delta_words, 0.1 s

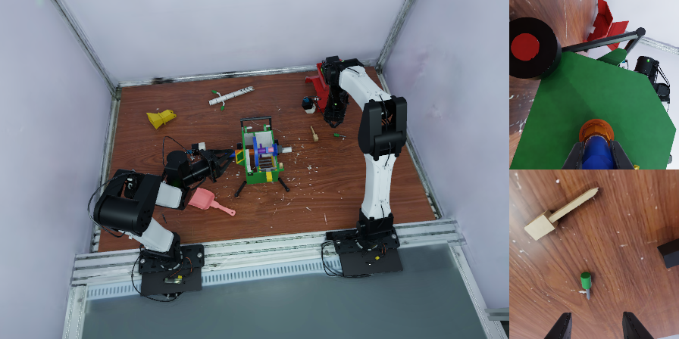R 272 858 643, 15 99 1, 30 -6 95, 37. L -98 816 477, 81 15 56, -3 -95 30, 18. Camera 936, -2 89 46, 100 2 0

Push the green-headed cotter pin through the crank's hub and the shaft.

R right 4 down 11 near 11 tipnear 5 ccw 3 tipright 5 open 1 L right 0 tipaway 0 close 18
